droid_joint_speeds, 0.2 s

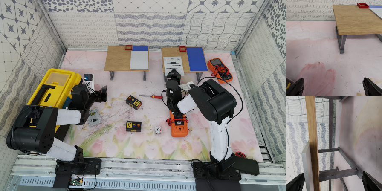R joints 32 121 47 58 37 96, 464 -138 80, 97 -11 -24, -24 -4 -97, 92. L joints -6 84 21 40 0 -1, 377 270 100, 90 -10 -42, -8 -100 4, 93. Camera -143 -3 863, 53 3 -85, 3 -100 -2

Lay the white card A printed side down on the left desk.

[0.00, 0.02, 0.00, -0.08, 0.01, 0.00, 0.00, 0.00, 0.00, 0.00, 0.00, 0.00, 0.00, 0.00]
